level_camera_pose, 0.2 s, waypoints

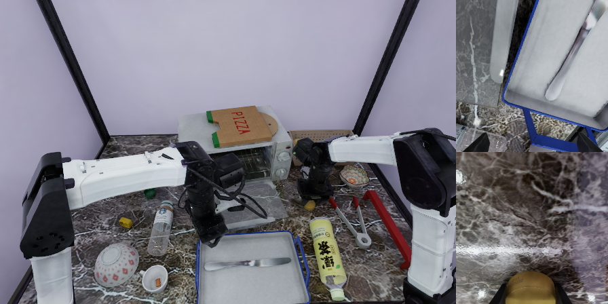R 265 670 501, 2 100 3, 100 -2 1, 38. L -63 572 337, 3 100 -4, 46 -5 -88, 75. Camera 684, -1 66 75, 100 2 0
R566668375502600503600498501038 L484643334503600496546495412075

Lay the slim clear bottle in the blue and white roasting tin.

R566668375502600502600498501000 L472639340510599495575490435076
